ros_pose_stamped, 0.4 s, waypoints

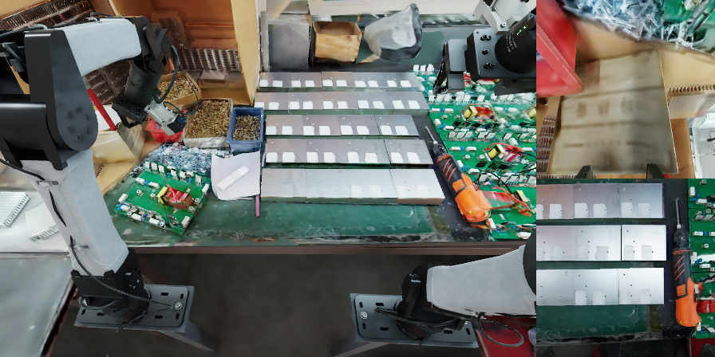R 274 -303 306, 45 0 -89, 0 -100 1, 92. L 392 354 128, 8 57 -82, -99 16 2, 36. Camera -101 -17 567, 59 5 -80, 5 -100 -3
right_pose: {position: {x: 0.2745, y: -0.3026, z: 0.3055}, orientation: {x: 0.973, y: 0.002, z: 0.231, w: 0.003}}
right_gripper: {position: 0.0922}
left_pose: {position: {x: 0.3925, y: 0.3541, z: 0.1285}, orientation: {x: -0.615, y: 0.728, z: 0.203, w: 0.225}}
left_gripper: {position: 0.0357}

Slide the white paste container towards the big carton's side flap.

right_pose: {position: {x: 0.2745, y: -0.3026, z: 0.3056}, orientation: {x: 0.973, y: 0.002, z: 0.232, w: 0.003}}
left_pose: {position: {x: 0.3990, y: 0.3639, z: 0.0771}, orientation: {x: -0.659, y: 0.710, z: 0.178, w: 0.174}}
left_gripper: {position: 0.0355}
